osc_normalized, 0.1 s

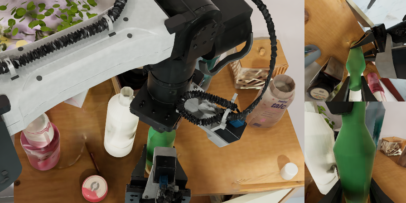R 314 42 64, 97 24 -3, 24 -97 -1, 43. L 319 48 167, 0 -2 -100, -98 21 0, 20. Camera -9 13 759, 51 9 -85, 29 -95 8

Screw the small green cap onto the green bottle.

[0.000, 0.000, 0.000, 0.000, 0.000, 0.000, 0.42, 0.000, 0.000, 0.000, 0.000, 0.000, 0.000, 0.90]
